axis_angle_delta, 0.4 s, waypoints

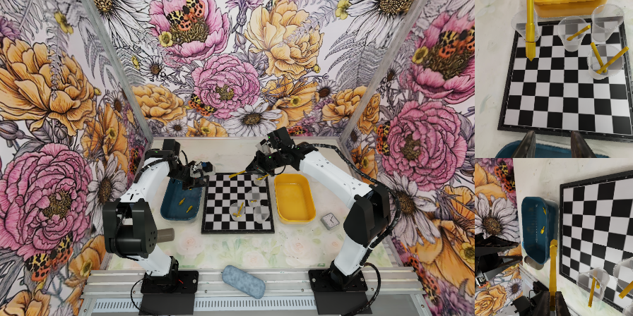R 351 14 231, 17 72 -67, 0 -68 -73, 6. L 328 186 187, 15 -68 -71, -99 -6 -16, 32. Camera -126 68 879, 64 -1 -77, -1 -100 1

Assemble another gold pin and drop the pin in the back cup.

right position: 3.6 -6.0 -1.3; rotation: -1.00 0.02 0.06 11.7; gripper: 0.0
left position: -1.2 2.5 -3.0; rotation: 0.41 0.40 0.82 15.8; gripper: 3.2
